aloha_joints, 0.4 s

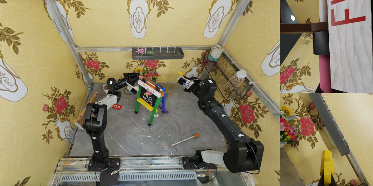R joints 4 73 62 8 -15 -59, 423 -222 379, 94 35 -5, 23 -49 84, 7. L joints -13 112 78 64 56 75, 461 73 371, 32 -91 27, 26 -19 -95, 17. Camera -140 64 889, 65 0 -76, -1 -100 -1
[-0.219, 1.947, 1.354, 1.116, 0.985, 1.315, 0.18, 0.073, 1.275, 1.089, 0.143, -0.255, -1.029, 0.07]

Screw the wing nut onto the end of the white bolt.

[-0.219, 1.947, 1.354, 1.116, 0.985, 1.315, 0.15, 0.108, 0.917, 0.924, -0.048, -0.485, -1.489, 0.00]
